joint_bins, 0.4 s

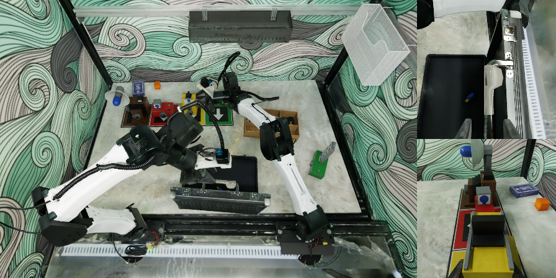R joints 25 158 138 -6 -58 -23, 542 109 112, 7 97 -23, 100 -7 0, 34. L joints -55 72 84 -69 24 31, 109 30 282, -6 -63 -77, -100 8 2, 28. Camera -136 26 888, 52 2 -85, 1 -100 -2

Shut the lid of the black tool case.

128 128 127 129 128 128 50 119 129 114 144 122 121 78
